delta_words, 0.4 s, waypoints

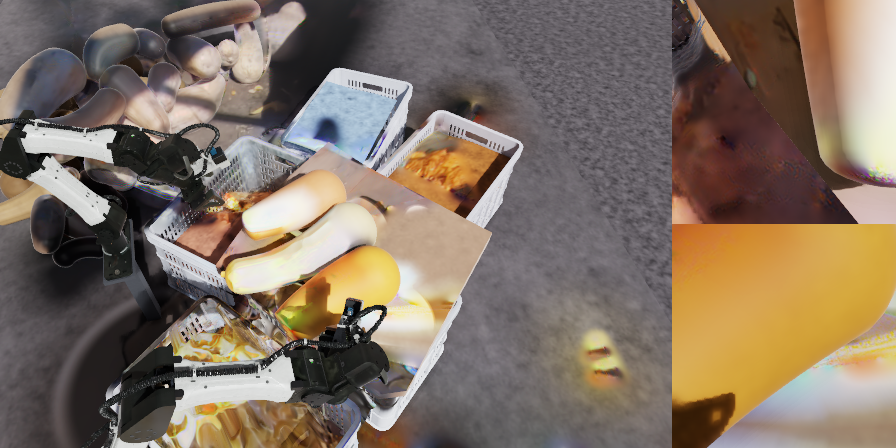R 28 924 489, 19 49 85, 97 2 -23, 42. L -315 922 895, 54 76 37, 40 16 -90, 94. Camera 1098, 0 77 64, 100 0 0

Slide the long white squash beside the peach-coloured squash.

done
